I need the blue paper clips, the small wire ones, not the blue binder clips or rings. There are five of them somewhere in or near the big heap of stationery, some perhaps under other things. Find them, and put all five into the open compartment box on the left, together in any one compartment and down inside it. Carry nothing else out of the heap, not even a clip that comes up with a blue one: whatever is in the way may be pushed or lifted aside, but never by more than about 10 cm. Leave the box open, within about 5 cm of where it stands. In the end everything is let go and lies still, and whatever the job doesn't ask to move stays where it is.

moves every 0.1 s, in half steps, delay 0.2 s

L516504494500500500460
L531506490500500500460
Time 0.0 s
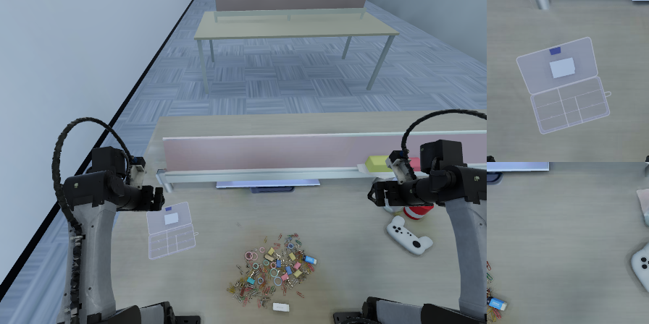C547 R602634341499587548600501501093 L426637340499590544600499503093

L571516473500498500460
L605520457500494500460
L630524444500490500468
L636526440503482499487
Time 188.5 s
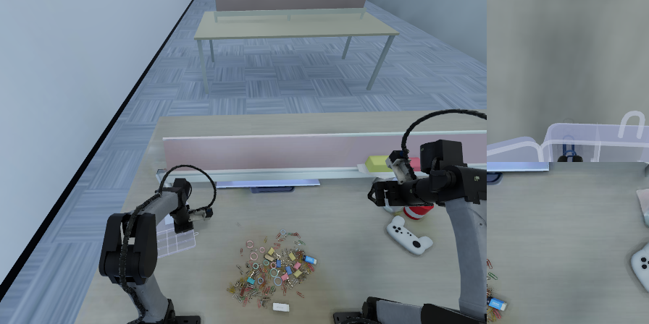C547 R602634341499587548600501500093 L440705350497600504530505405005

L504498500
L504498500
L504498500
L504498500
L504498500
L504498500
L504498500
hold
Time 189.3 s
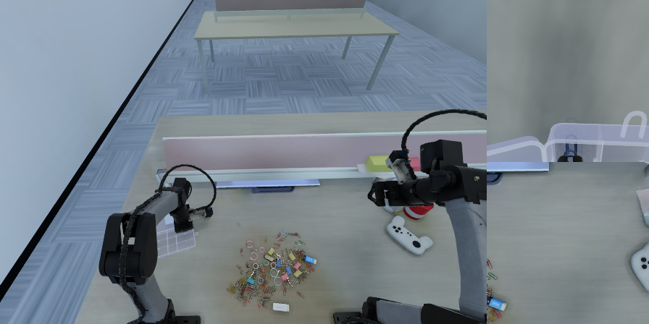C547 R602634341499587548600501500093 L440705350498600504530505405005

hold
hold
hold
hold
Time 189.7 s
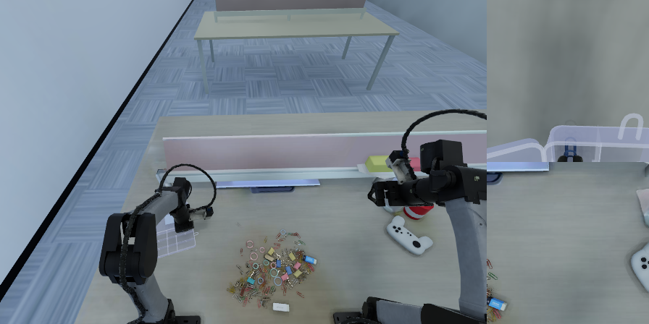C547 R602634341499587548600501500093 L441705350499600504530504405005

hold
L497500501500500500514
L497500501500500500508
L500500500500500500505
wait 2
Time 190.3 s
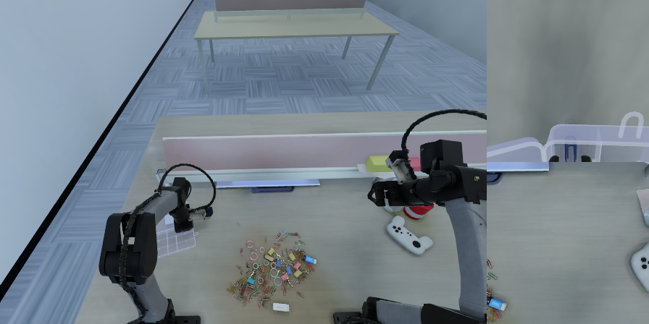C547 R602634341499587548600501500093 L440705350499600504530504405013

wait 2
L501472507511500500500
L501444513520500500500
L500412520533500499500
L501388522542500499500
L501390518541500501500
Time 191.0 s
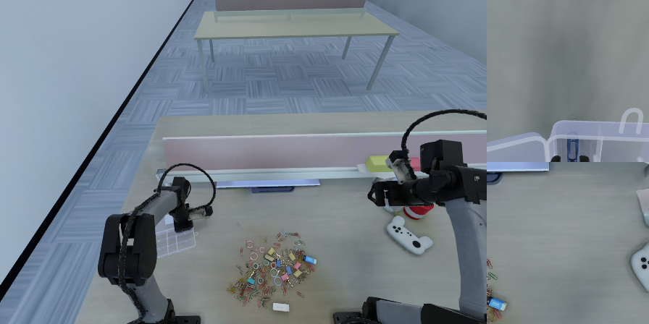C547 R602634341499587548600501500093 L440701351499600509530509405013

L501404512535500500500
L500454504518500499500
L501490503506500501500
L501504503
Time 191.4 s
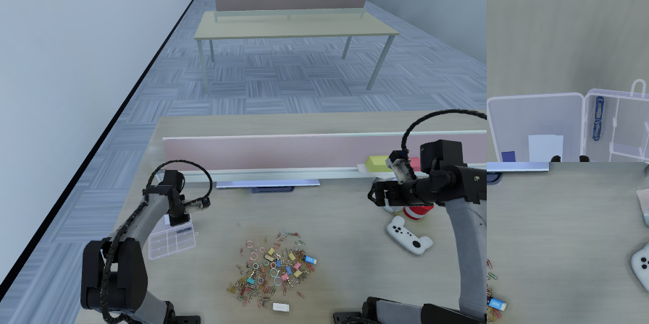C547 R602634341499587548600501500093 L440686354500596527530526408013

L501504503
L501502503
hold
hold
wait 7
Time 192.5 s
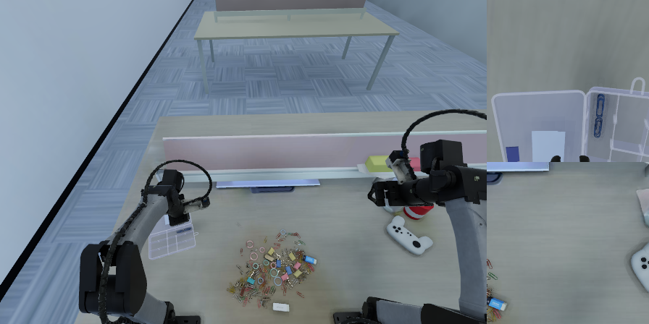C547 R602634341499587548600501500093 L440686354500596527530526408013

hold
hold
hold
hold
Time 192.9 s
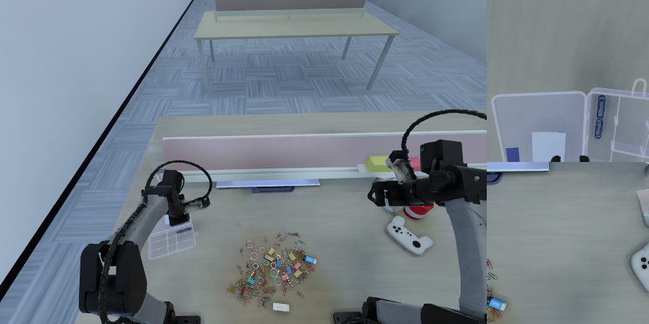C547 R602634341499587548600501500093 L440686354500596527530526408013

hold
hold
hold
hold
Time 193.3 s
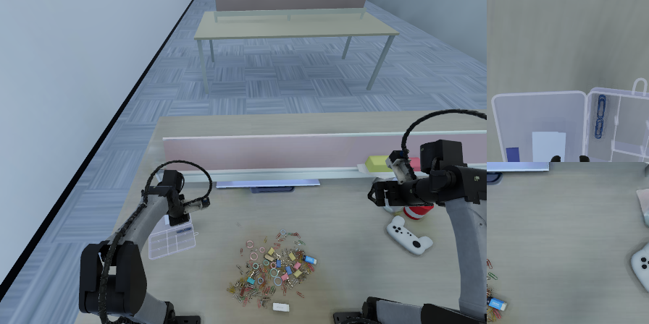C547 R602634341499587548600501500093 L440686354500596527530526408013

hold
hold
hold
hold
